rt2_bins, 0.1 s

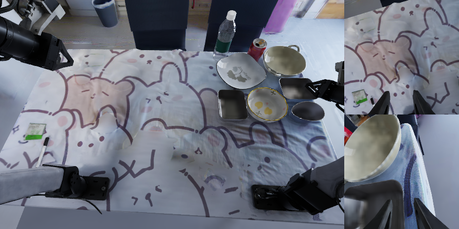R 414 -523 40, 75 27 -61, 1 -92 -40, 34. L 270 299 310, 46 -12 -88, -27 -96 -1, 34. Camera -32 5 617, 46 5 -89, 5 -100 -3

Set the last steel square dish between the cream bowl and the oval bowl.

0 128 126 142 125 128 126 162 128 128 128 128 128 128 161
